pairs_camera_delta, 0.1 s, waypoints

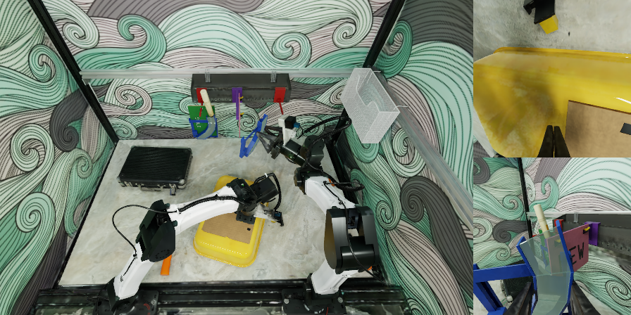R 92 -90 802, -79 -55 28, 60 -58 55, 35. L 46 204 882, 8 35 93, -26 91 -32, 0. Camera 908, 0 -64 -77

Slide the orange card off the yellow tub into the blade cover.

R: position x=-1 y=+0 z=+0 rotation rx=-0.1 ry=-0.2 rz=+0.3 grip=-35 | L: position x=-3 y=-1 z=+8 rotation rx=+0.3 ry=+0.6 rz=-0.6
